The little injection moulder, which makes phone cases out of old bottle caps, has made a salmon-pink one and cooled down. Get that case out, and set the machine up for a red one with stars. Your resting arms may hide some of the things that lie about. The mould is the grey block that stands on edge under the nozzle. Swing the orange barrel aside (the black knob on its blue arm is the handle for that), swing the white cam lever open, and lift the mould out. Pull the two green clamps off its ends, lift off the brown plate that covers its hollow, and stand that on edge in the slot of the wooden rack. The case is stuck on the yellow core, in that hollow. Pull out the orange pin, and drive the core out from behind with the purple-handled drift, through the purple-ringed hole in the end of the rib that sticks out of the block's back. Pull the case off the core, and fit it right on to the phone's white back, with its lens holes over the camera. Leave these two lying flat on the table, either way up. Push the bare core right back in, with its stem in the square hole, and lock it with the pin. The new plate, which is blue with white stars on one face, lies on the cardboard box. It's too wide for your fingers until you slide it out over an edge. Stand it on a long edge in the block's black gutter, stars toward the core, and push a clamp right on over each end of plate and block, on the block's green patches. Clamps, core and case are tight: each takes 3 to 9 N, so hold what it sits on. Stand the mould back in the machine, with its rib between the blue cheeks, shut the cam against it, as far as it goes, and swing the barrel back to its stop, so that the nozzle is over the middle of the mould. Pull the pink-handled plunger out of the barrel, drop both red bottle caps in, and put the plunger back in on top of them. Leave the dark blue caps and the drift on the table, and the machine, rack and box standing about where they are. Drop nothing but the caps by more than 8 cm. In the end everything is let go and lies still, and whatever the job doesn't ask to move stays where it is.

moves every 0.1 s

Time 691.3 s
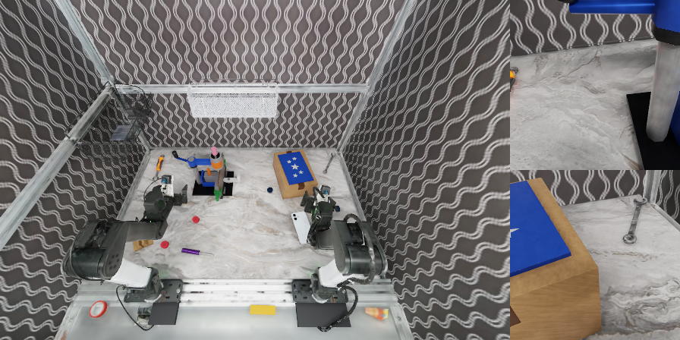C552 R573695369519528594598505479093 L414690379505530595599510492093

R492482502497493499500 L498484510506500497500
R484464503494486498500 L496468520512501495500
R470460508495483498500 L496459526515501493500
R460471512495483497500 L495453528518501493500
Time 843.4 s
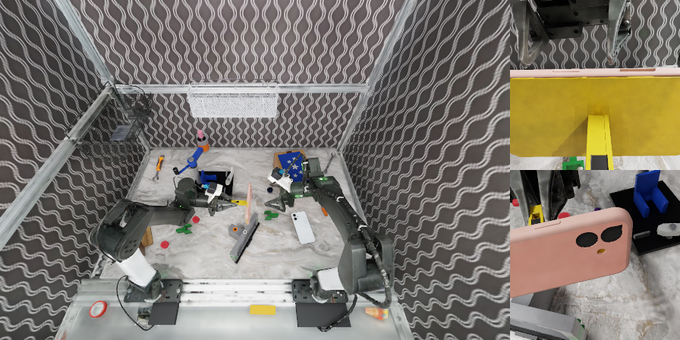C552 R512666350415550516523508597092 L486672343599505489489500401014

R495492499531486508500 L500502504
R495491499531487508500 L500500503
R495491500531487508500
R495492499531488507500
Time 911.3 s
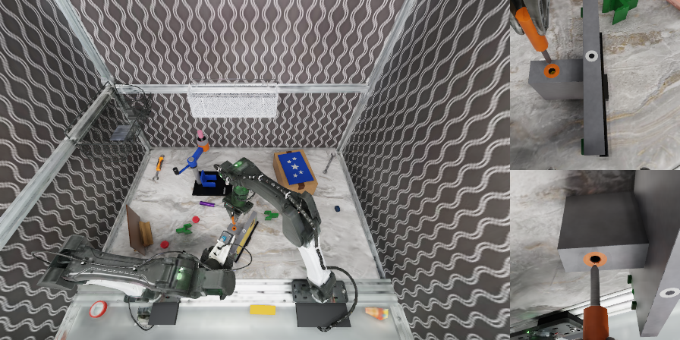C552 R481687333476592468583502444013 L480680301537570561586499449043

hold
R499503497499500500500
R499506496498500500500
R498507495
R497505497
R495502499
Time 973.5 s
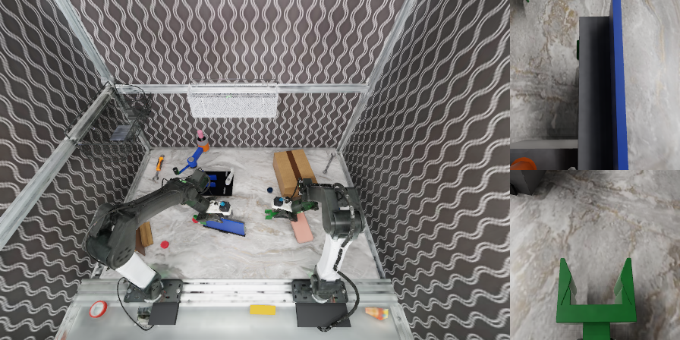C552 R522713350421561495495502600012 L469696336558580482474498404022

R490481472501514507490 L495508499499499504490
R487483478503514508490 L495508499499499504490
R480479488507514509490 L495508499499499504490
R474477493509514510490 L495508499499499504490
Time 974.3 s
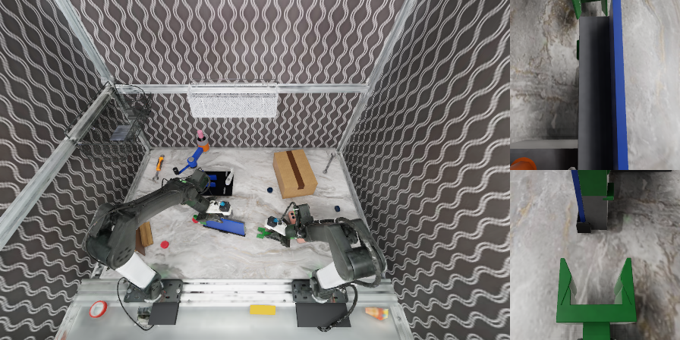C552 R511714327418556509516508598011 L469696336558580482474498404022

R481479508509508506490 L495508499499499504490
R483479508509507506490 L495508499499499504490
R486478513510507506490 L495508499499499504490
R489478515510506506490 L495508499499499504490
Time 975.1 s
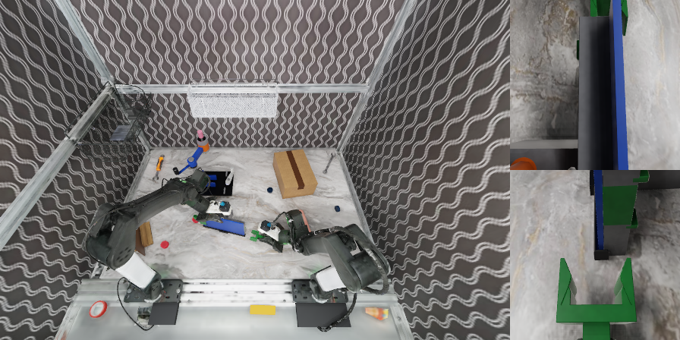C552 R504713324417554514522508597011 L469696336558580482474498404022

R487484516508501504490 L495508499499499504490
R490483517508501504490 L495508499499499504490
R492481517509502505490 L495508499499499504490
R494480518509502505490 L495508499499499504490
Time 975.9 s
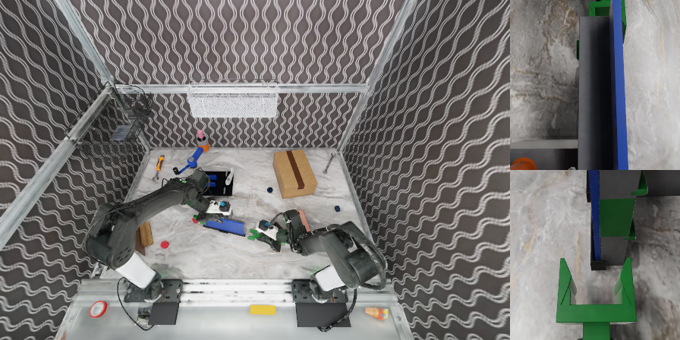C552 R503713325417553516522506597011 L469696336558580482474498404022

R496485512507500504490 L495508499499499504490
R497488507505500503490 L495508499499499504490
R498493503503499502490 L495508499499499504490
R499496500 L495508499499499504490
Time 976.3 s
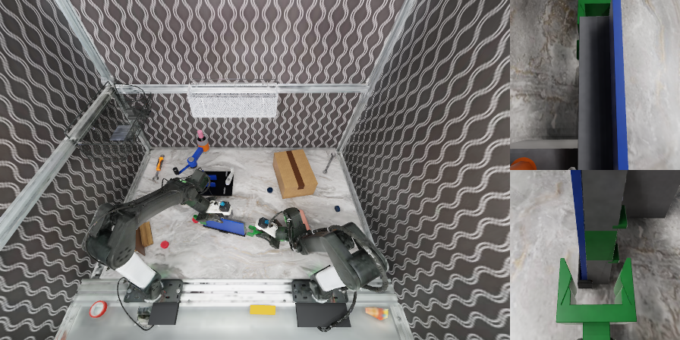C552 R501710328416550519522501597011 L469696336558580482474498404022

L495508499499499504490
L495508499499499504490
L495508499499499504490
L495508499499499504490
L495508499499499504490
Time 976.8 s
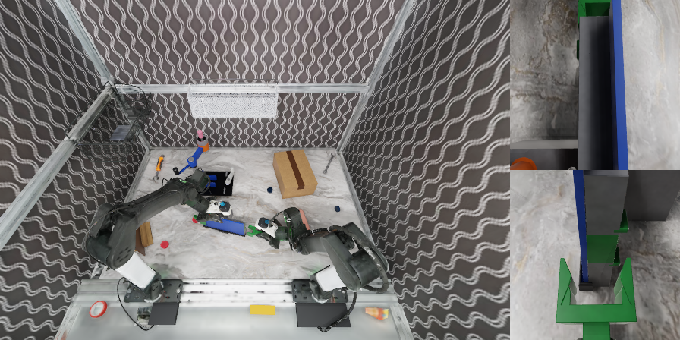C552 R501709328415550518522501598011 L469696336558580482474498404022

L495508499499499504490
L495508499499499504490
R496500502500501500490 L495508499499499504490
R491499504499501501490 L495508499499499504490
R492499504 L495508499499499504490
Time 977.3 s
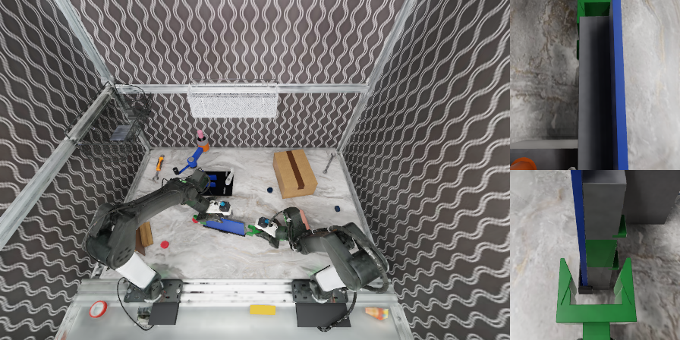C552 R501709328415549518522501598011 L469696336558580482474498404022

R494501504 L495508499499499504490
R498504502 L495508499499499504490
R499505501 L495508499499499504490
R499505501 L495508499499499504490
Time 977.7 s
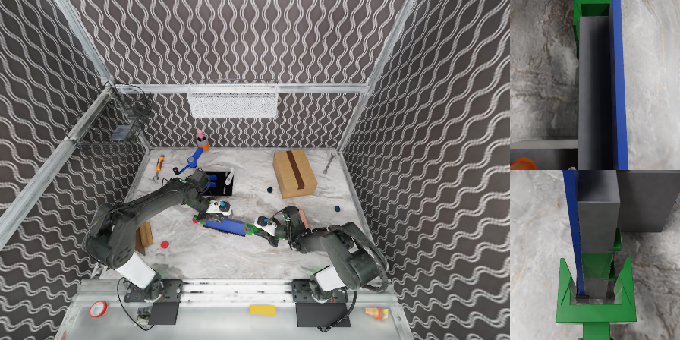C552 R500708329414548519522501598011 L469696336558580482474498404022

R499505501 L495508499499499504490
R496504503 L495508499499499504490
R494502505500502499490 L495508499499499504490
R492501506 L495508499499499504490
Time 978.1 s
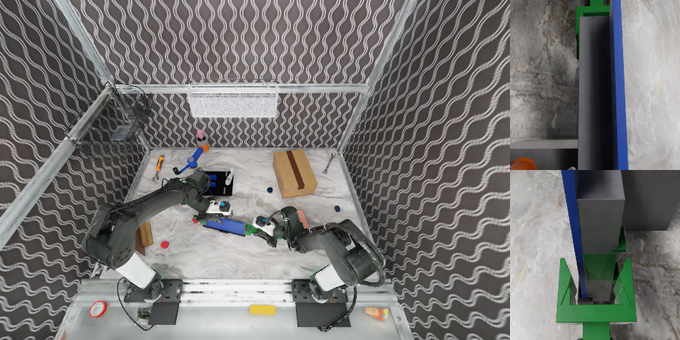C552 R498709329414549518522502598011 L469696336558580482474498404022

R492500505 L495508499499499504490
R493500504 L495508499499499504490
R492500504 L495508499499499504490
R494499503 L495508499499499504490
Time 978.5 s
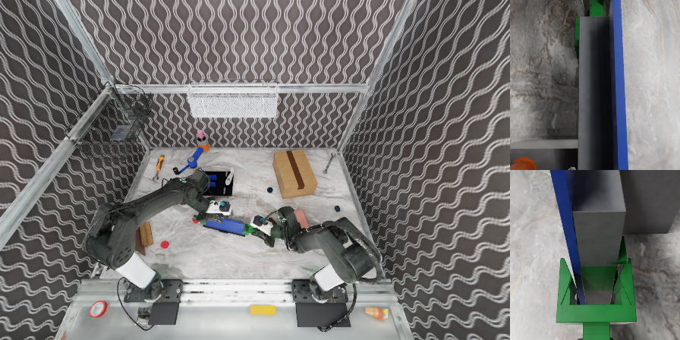C552 R496709330415549519523503597011 L469696336558580482474498404022

R496498503 L495508499499499504490
R499498503 L495508499499499504490
R499498503 L495508499499499504490
R498500503 L495508499499499504490
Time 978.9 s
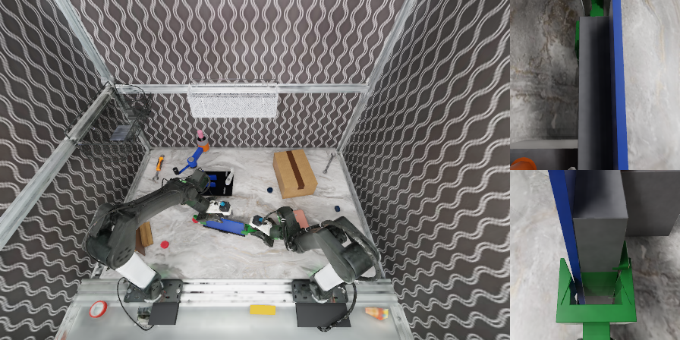C552 R496709330415549519523503597011 L469696336558580482474498404022

R498502503 L495508499499499504490
R498502503501500499490 L495508499499499504490
R498503502 L495508499499499504490
R498505502 L495508498499500504490
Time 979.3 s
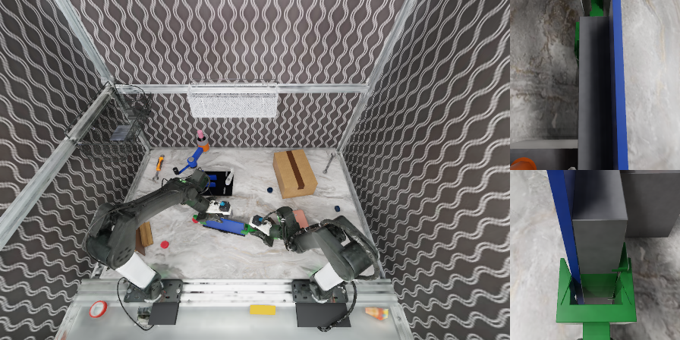C552 R495709330415549519523502597011 L469696336558580483474498404022

R498507502500500497490 L495508498499500504490
R498504502500500493490 L495508498499500504490
R499501501500499488490 L496508498499500504490
R498499500499499485490 L497508497499500504490
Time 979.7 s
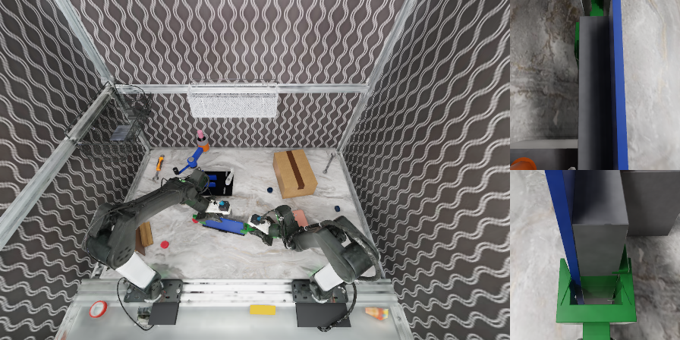C552 R494709331417552518523502597011 L469696337558580483474498403022

R498497498498499485490 L497508496499500504490
R495493500500499490490 L500507495498501502490
R493489502501498496490 L503505494498502501490
R491484503504497500490 L506503493498502499490
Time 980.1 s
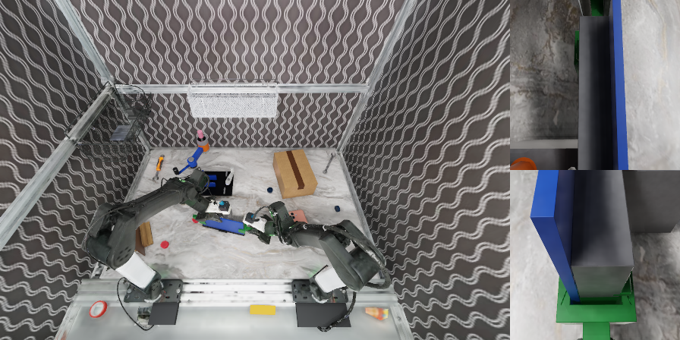C552 R493708331422561517523502597011 L469696337558580483474498403022

R488478504506496503490 L508502492498503498490
R484473506508496505490 L511501491497503497490
R481467508510495507490 L512500489497504496490
R481467508510495508490 L512500489497504496490
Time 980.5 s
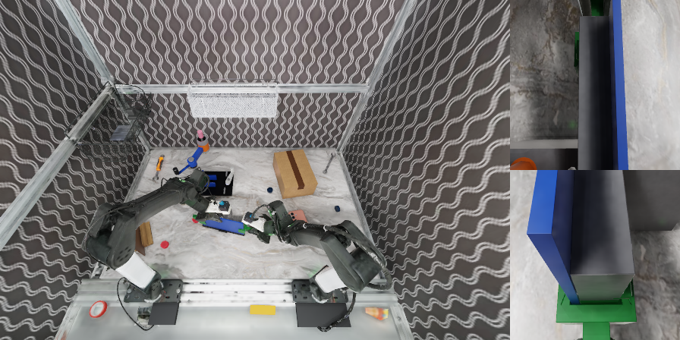C552 R493708331424563516523502597011 L469696337558580483474498403022

R481468508510495508490 L512500489497504496490
R486474506508496506490 L508502491497503498490
R490480505506497505490 L505503492497502499490
R493484504505498503490 L503504493497502500490
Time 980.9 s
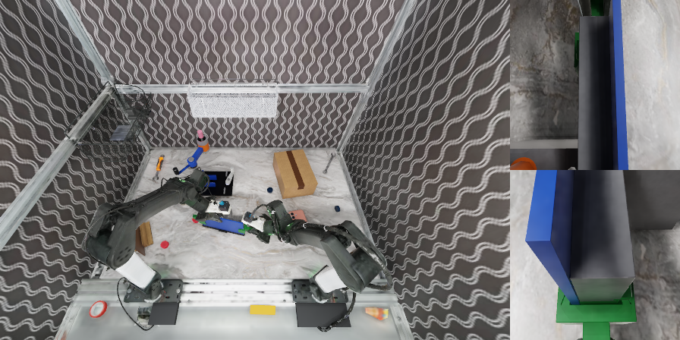C552 R493708331425564516523502597011 L469696337558580483474498403022

R494486503505498503490 L503504494498501501490
R496488502504499502490 L502504495
R498491502503499501490 L501505496
R500493501502499500490 L500505496498501502490
R501496500501500499490 L499505497
R503498499500500499490 L498505497499500503490
R504500499500500498490 L497506497499500503490
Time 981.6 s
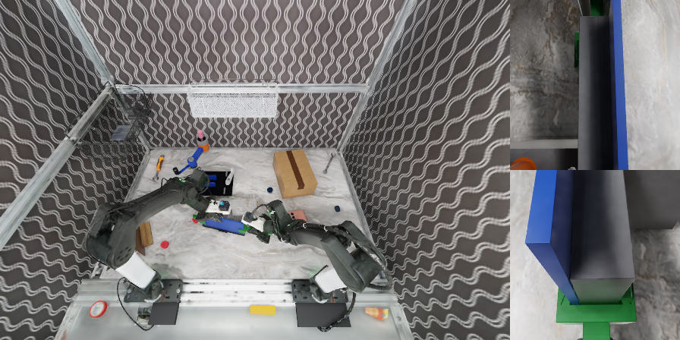C552 R493708331425564516523502597011 L469696337558580483474498403022

R504500498 L497506497499500503490
R504500498 L497506497499500503490
R504500498 L497506497499500503490
R504500499 L497506497499500503490
R504500499 L497506497499500503490
R504500498 L497506497499500503490
R504500498 L497506497499500503490
R503500499 L497506497499499503490
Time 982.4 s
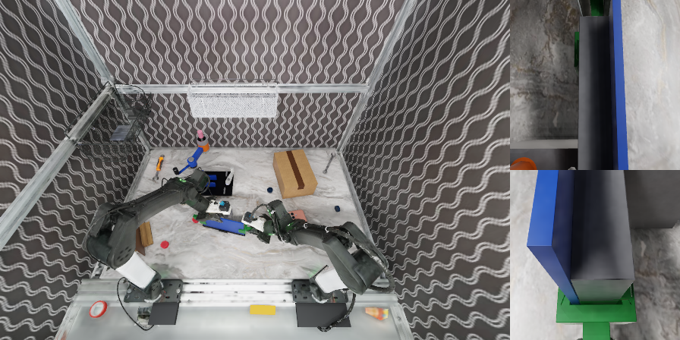C552 R493708331426565516523502597011 L469696337558580483474498404022

L496506498499499503490
L496506498499499503490
L496506498499499503490
L496506498499499503490
L496506498499499503490
L496506498499499503490
L495506498499499503490
L495506498499499503490
L496506498499499503490
L496506498499499503490
L495506498499499503490
R500501499499500500524 L495506498499499503490
R500501499499500500524 L495506498499499503490
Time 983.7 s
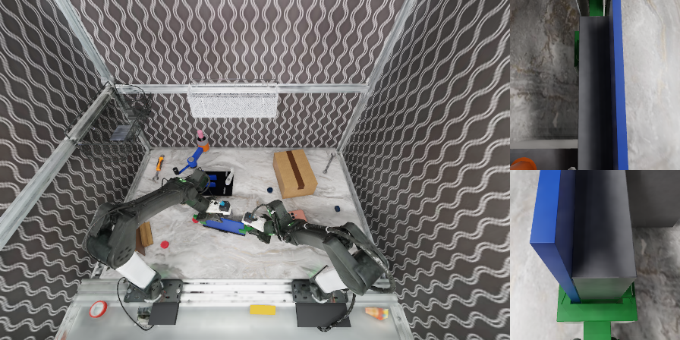C552 R494708330427566516523502597025 L469696337558580483474498404022

R500500499500500500519 L495506498499499503490
R498498501 L496506498499499503490
R498497502 L496506498499499503490
R498498502 L495506498499499503490
R501483502501500502500 L495506498499499503490
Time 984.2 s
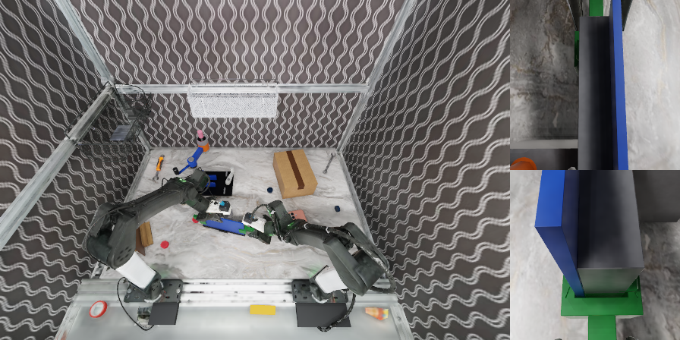C552 R494708330427567515523503597034 L469696337558580483474498404022

R503468501501499503500 L496506498499499503490
R505458500501498503500 L496506498499499503490
R517463503499503501500 L495506498499499503490
R530478502496507498500 L495506498499499503490
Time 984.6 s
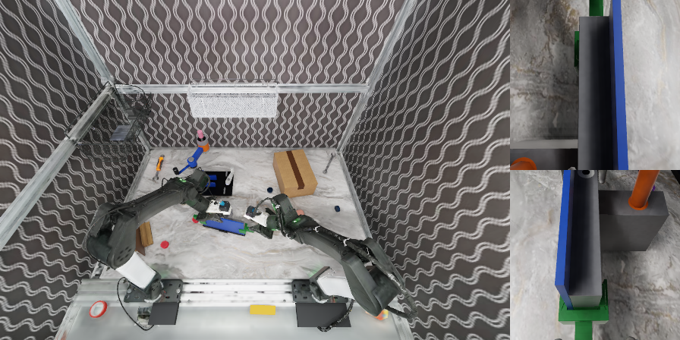C552 R496695333425562521525498597034 L469696337558580483474498404022

R531494498493507496500 L496506498499499503490
R531496502493509496500 L495506498499499503490
R532493507494510498500 L496506498499499503490
R533488513496512499500 L495506498499499503490
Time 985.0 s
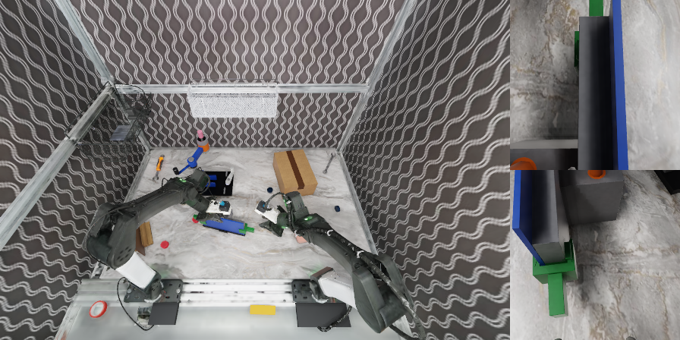C552 R508692336430566528537501593034 L469696337558580483474498404022

R534484515498513500500 L495506498499499503490
R533484515497513500500 L496506498499499503490
R533485514497512500500 L496506498499499503490
R534485515497513500500 L496491499
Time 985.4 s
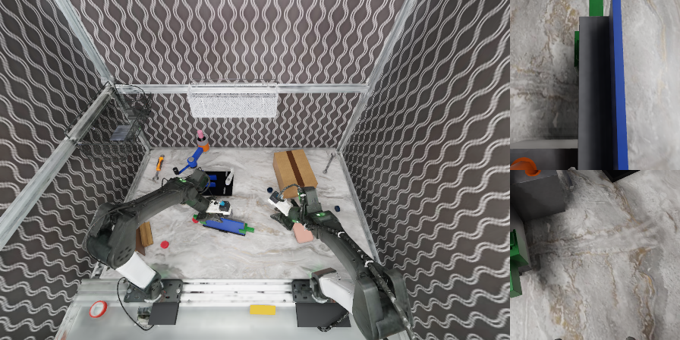C552 R520687342436566539553501585034 L469696337558580483474498404022

R534485514497513501500 L496477499500499502490
R533485514497512501500 L496466499
R532484515498512501500 L497453499
R532483516498513501500 L500442500502500498490
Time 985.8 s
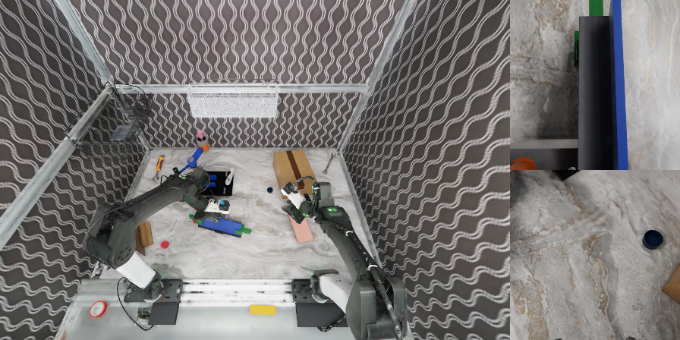C552 R532682349443566549566501575034 L466693335550584480475492404022

R532485515498513501500 L505434502504500494490
R533485516498513501500 L509427504506500490490
R534486518497513501500 L509425504506499489490
R533487519497513502500 L508424502506499489490
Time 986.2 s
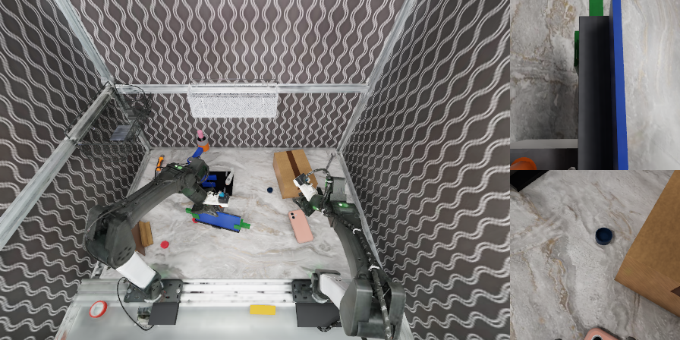C552 R544676355451565559576499565034 L466682337549585480475492403022

R522494512497509502500 L511432510506492486490
R510500505496505502500 L513442518507485484490
R501503500496502502500 L512451526507479484490
R500503501496502502500 L510452533509475484490
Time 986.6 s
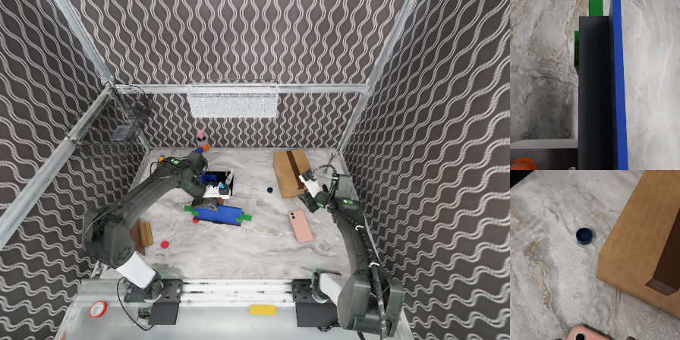C552 R547674357454565561579499561034 L467676341551584485489490401022

R500503501497502502500 L509450539512474484490
R500502501497501502500 L507449542514473485490
R489505510 L507449539514475486490
R476508518500500502500 L506449537515477486490
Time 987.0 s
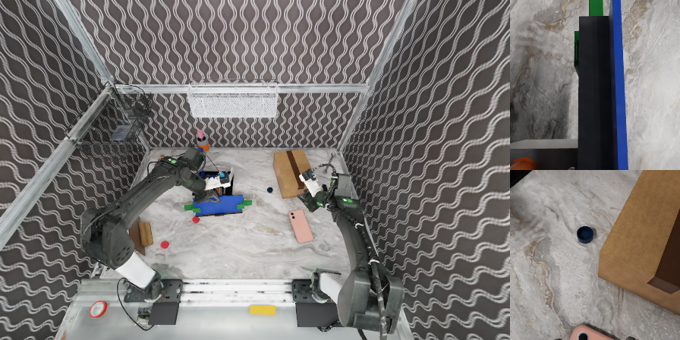C552 R546676357453566559580503560034 L467675350553585499514490401022

R468509525 L506449535515479486490
R467508529505502501500 L507447535516481486490
R470509532506504501500 L507445535517481486490
R471509532506504501500 L508443536518482486490
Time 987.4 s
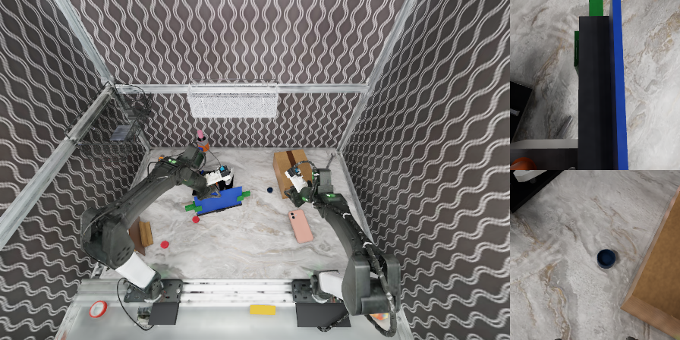C552 R533679364450565557577504563034 L467676356551585509534490406022

R470510532506504502512 L508442538519482487490
R470509532506504502512 L508441539520481487490
R470505533508504502506 L509439541520482487490
R468502534509503502500 L509438543521481486490
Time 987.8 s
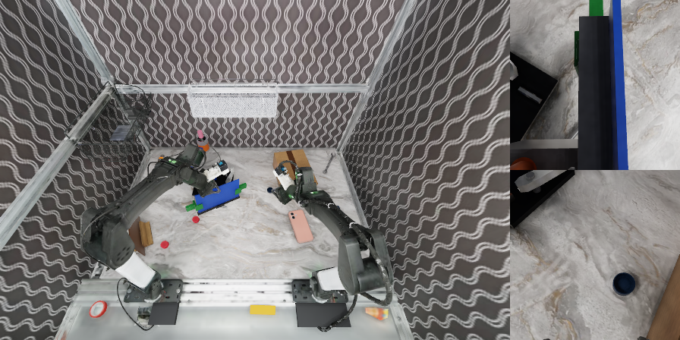C552 R523686371449565556577506564046 L465676361546587519551491414022

R479494529509503501500 L511438538521487486490
R478492530510503502500 L512437540522486486490
R487489523509504502500 L513438535521491487490
R480494525508503502500 L513438539522489487490
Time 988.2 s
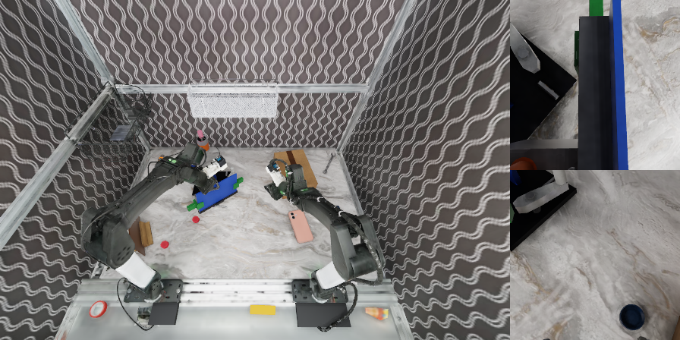C552 R516687377448562559577505563046 L464675365543587525562492422022

R486495519507502501500 L514438535522493487490
R479496524507502501500 L514437538522490487490
R485495519507502501500 L514437535522493487490
R489493516507502501500 L515436533523495487490
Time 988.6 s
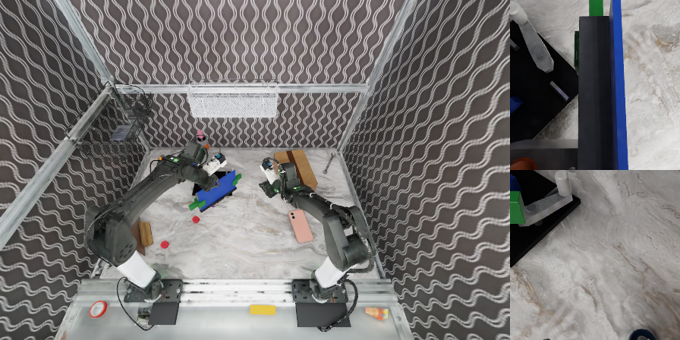C552 R511688380448561559577504563046 L464675368540587529568492427022

R485495519507502502500 L514436536523492488490
R488494517506502501500 L514436534523494488490
R489495515506501501500 L514436532523496488490
R485496517506501501500 L513435535523493487490
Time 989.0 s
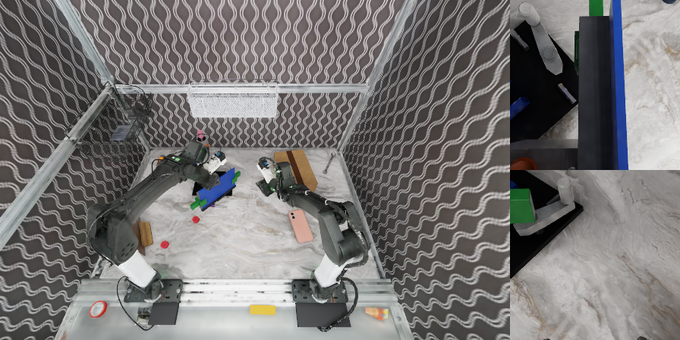C552 R507689383447560560577504564046 L464675371537587532573493432022

R488494516506502501500 L513435533523494487490
R489494514506501501500 L514435532523496488490
R496493508506502501500 L514435529523498488490
R486495516506502501500 L514434534523494488490
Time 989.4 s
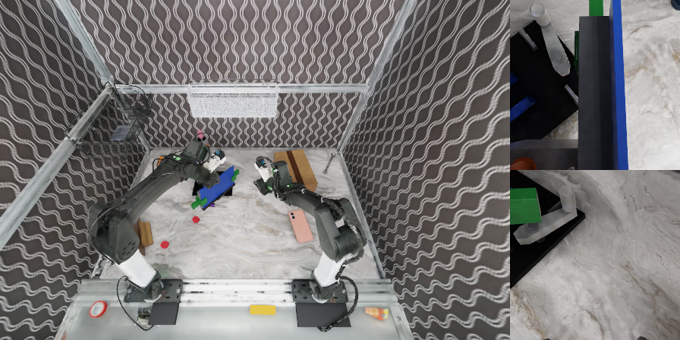C552 R504690385447560560577504564046 L463675372536587533576494435022

R487496515506501501500 L513435533523494488490
R488496513506501501500 L513436532523496488490
R484498516506501502500 L511435535523492488490
R487496516506502502500 L512435534523493488490
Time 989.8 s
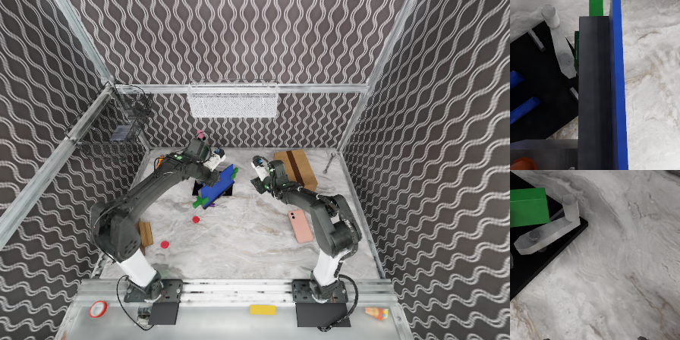C552 R501691387446559561577504564046 L463675374533587535579494439022

R488496514506501501500 L512435533523495488490
R495494509505502501500 L513434529523497488490
R498490508506502501500 L513434527523499488490
R498491508506502501500 L514434527523499488490
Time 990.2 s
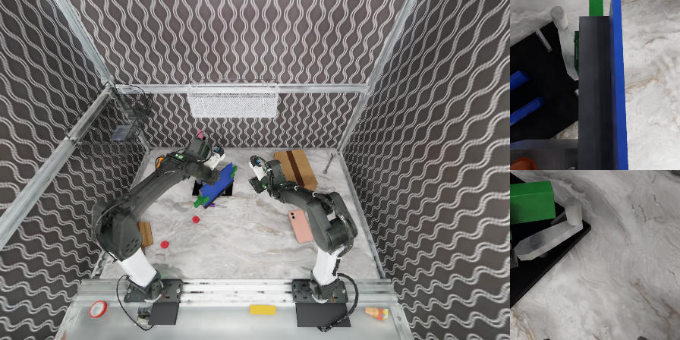C552 R499692389446558561577504564046 L463674376532587537582495443022

R487494515506501501500 L513434532523495488490
R475499521506500502500 L510437537522489489490
R464506525504499502500 L507445540520485490490
R464511523503499502500 L504456539516482492490
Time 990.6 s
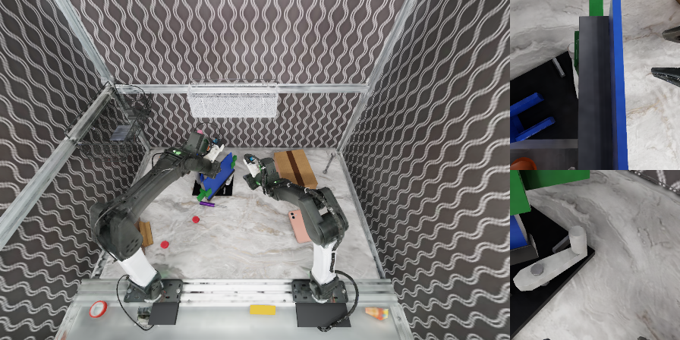C552 R492692394445555563576502565046 L465666380532583546586495448022

R477507515 L502465542514478493490
R491501509 L500470544512475494490
R500496505 L498470544511472494490
R501495504 L495467544512470494490
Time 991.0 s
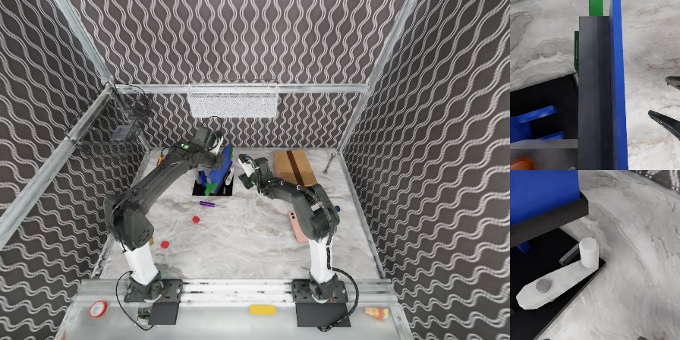C552 R486695397444554562575502566046 L465665391521582554595495470022

R501496504 L498468543512471493490
R501496504 L501472540513472493490
R501497503 L499477529514479493490
R501498502 L496482518514485494490
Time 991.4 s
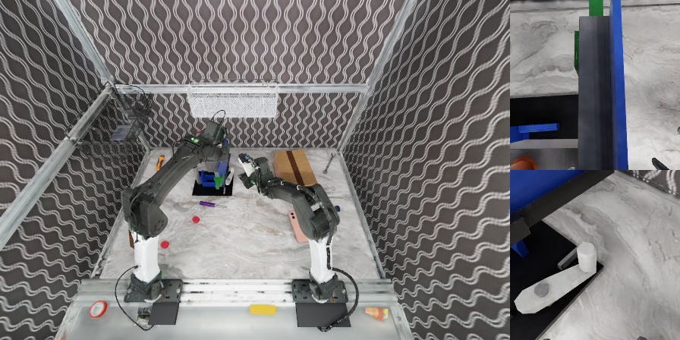C552 R486694398444553563576502566046 L466666399511581558599493491022

L491490512513490496490
L489491513513493498490
L490483515515495498490
L492470518517496496490
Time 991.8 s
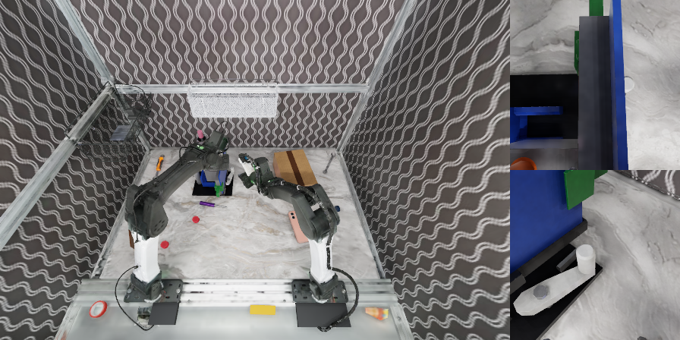C552 R486694398444553564576502565046 L464678396506585553600496495022

L493464520519496495490
L494462518519496495490
L492462517518496496490
L491460516518496496490
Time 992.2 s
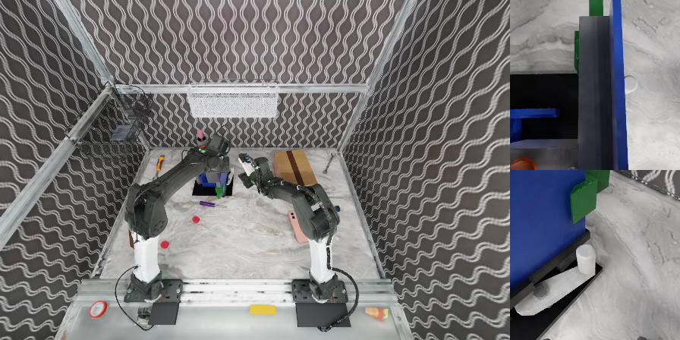C552 R486694398444553564576502565046 L465682397506584553600496495022

L491458516518496496490
L491458516518496496490
L490459516518496496490
L490457517518496496490
